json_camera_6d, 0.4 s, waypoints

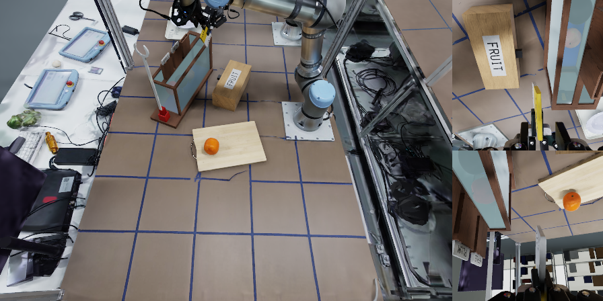R -83 -524 1031, -34 94 6, 93 34 -17, 7. L -105 -508 945, 16 2 99, -92 -35 16, 30. Camera 1017, 4 -48 -87
{"right": {"position": [-0.083, -0.524, 1.031], "rotation": [0.176, 0.004, 0.984, 0.925, 0.340, -0.167], "gripper": 0.007}, "left": {"position": [-0.105, -0.508, 0.945], "rotation": [-0.353, 0.935, 0.034, -0.922, -0.354, 0.158], "gripper": 0.030}}

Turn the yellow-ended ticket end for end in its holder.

{"right": {"position": [-0.083, -0.524, 1.031], "rotation": [0.174, 0.004, 0.985, 0.925, 0.342, -0.165], "gripper": 0.000}, "left": {"position": [-0.099, -0.502, 0.981], "rotation": [-0.327, 0.942, 0.080, -0.924, -0.336, 0.184], "gripper": 0.030}}
